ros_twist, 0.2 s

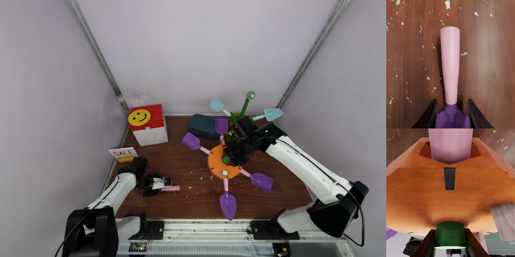R 251 -88 212, 7 39 -92, -82 -50 -27, 32. L 176 241 33, 5 -45 -89, -100 -4 -4, 41. Camera -49 63 800, 64 1 -77, 0 -100 -1

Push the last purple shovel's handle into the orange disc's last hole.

right_twist: {linear: {x: 0.000, y: 0.000, z: 0.000}, angular: {x: 0.00, y: 0.00, z: 0.00}}
right_gripper: {position: 0.000}
left_twist: {linear: {x: 0.001, y: -0.014, z: -0.028}, angular: {x: 0.00, y: 0.00, z: 0.00}}
left_gripper: {position: 0.041}
